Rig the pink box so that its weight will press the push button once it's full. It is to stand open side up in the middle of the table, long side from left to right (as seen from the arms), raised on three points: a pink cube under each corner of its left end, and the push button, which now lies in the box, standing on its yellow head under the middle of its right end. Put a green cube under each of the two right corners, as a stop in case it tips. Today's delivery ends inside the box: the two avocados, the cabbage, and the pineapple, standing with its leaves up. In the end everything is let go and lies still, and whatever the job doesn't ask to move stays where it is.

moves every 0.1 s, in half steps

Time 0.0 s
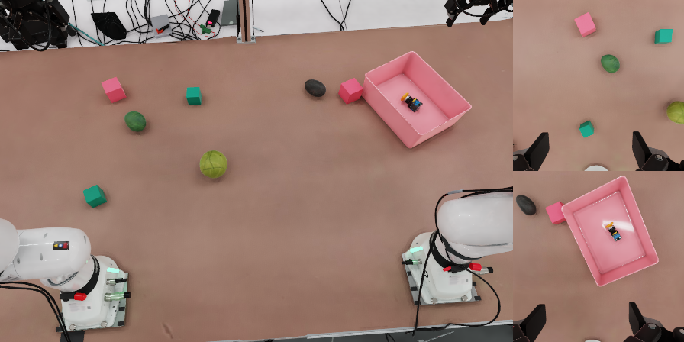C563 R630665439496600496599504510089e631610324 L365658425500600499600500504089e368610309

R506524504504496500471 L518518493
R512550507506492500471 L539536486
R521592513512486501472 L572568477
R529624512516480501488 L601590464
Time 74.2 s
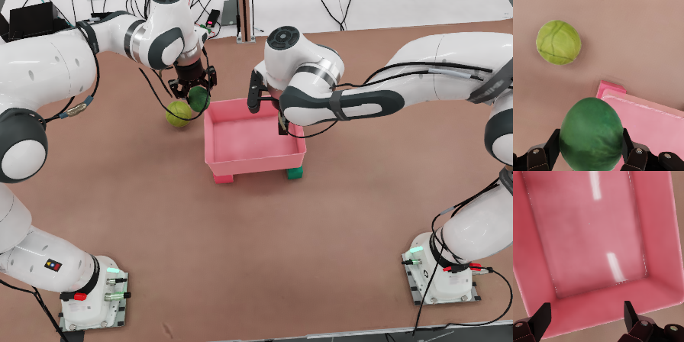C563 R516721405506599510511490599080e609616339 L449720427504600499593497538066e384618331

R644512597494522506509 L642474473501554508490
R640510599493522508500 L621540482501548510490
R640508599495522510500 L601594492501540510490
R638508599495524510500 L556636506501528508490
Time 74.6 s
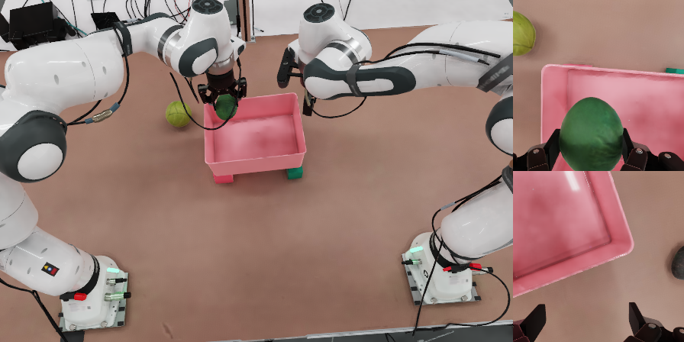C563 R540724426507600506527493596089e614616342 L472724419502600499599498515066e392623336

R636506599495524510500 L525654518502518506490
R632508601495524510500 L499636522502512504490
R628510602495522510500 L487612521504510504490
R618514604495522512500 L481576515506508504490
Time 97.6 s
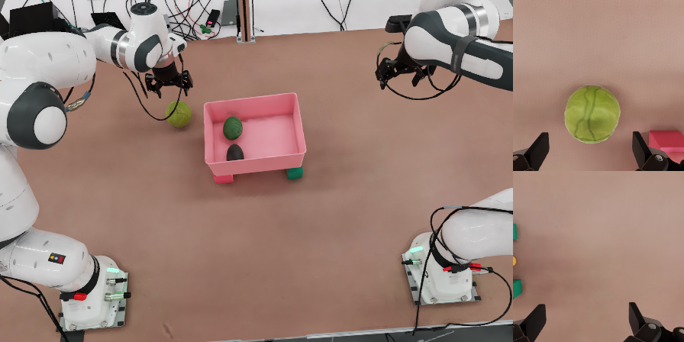C563 R595699418500600500600500509089e636610307 L421744449499600500600501508089e381627348

hold
hold
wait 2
L498528494
L495556488
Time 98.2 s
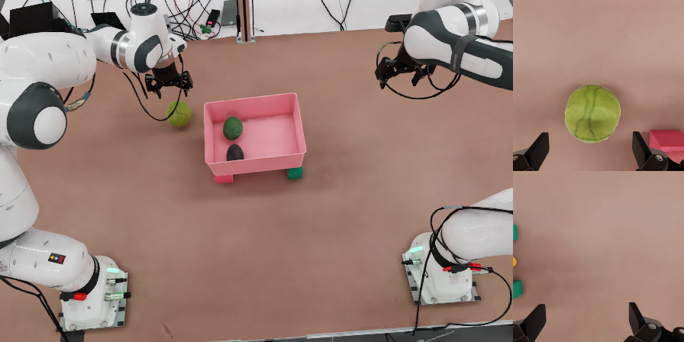C563 R595699419500600500600500509089e636610307 L421745448499600499600501508089e381628348

L495588488
L496608496
L498606506
L501598514
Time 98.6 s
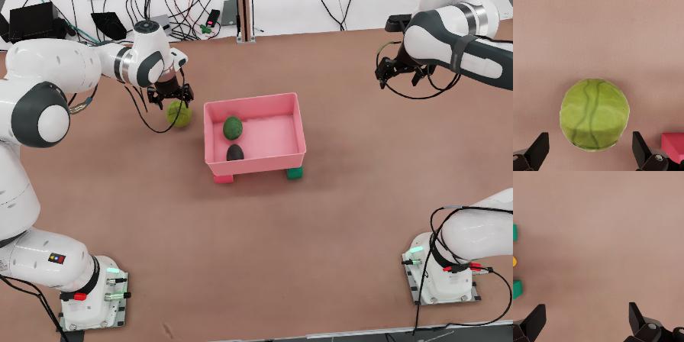C563 R595699419500600500600500508089e636610307 L420757445500600499600500507089e382629350

L503574520
L503554520
L503532520
L503520522
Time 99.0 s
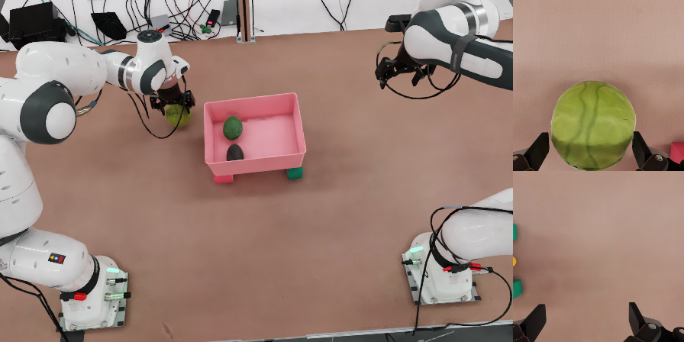C563 R595699419500600500600500508089e636610307 L420764445500600499600500507089e382632353

L503514522
L503514522
L503514520502496500460
L503514520502496500460
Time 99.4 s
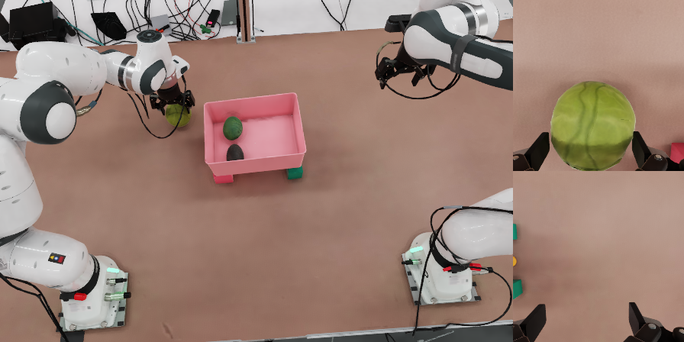C563 R595699419500600500600500508089e636610307 L420764445500600499600500507085e382632353

L505514520502496500460
L505516516500498500460
L505514514500498500460
L503510508500498500460
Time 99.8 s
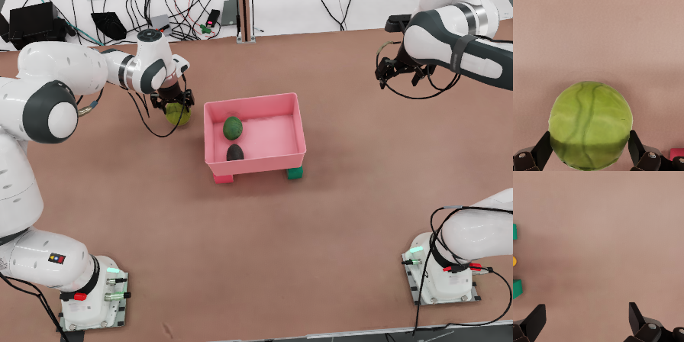C563 R595699419500600500600500508089e636610307 L420764447500600500600500508081e383633354

L504512504
L502512502
L502512502
L502512500
L502512500
L502512500
L502512500
L502512500
L502512500
L502512500
L502486500
L502462500
L502424500
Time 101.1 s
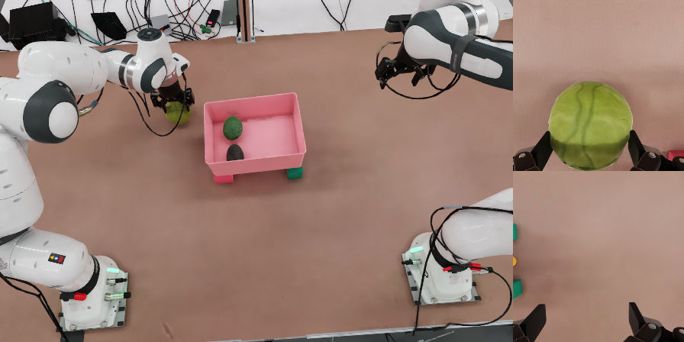C563 R595699419500600500600500508089e636610307 L420763448500600500600500508081e382633354

L502388496
L501342490
L501308484
L506288476
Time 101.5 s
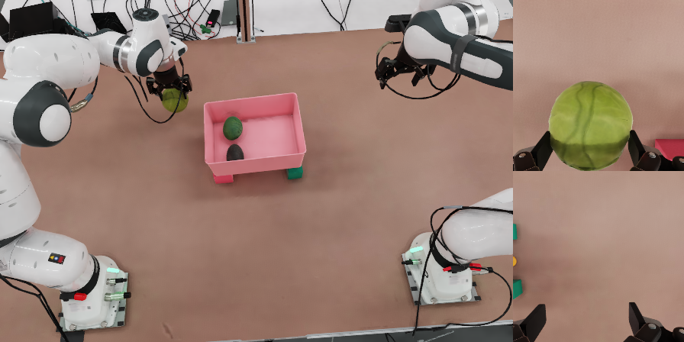C563 R595699419500600500600500508089e636610307 L420746451498600501600501508081e382629349

L512284471
L543300457
L574318447496498494490
L619358433494498494490
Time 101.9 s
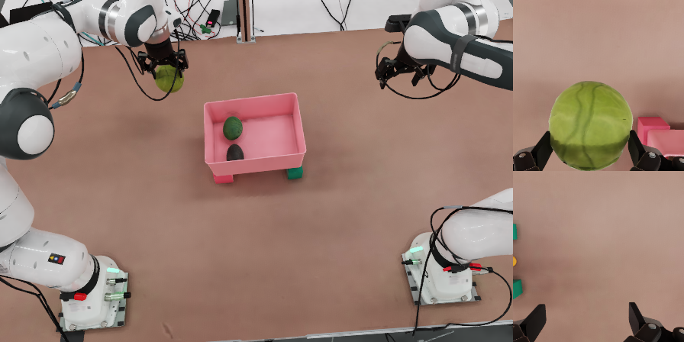C563 R595699419500600500600500508089e636610307 L424717449497600502600503508081e381622340

L651392424494498494490
L672430419492500493490
L678456417492500493490
L675478421492500493490
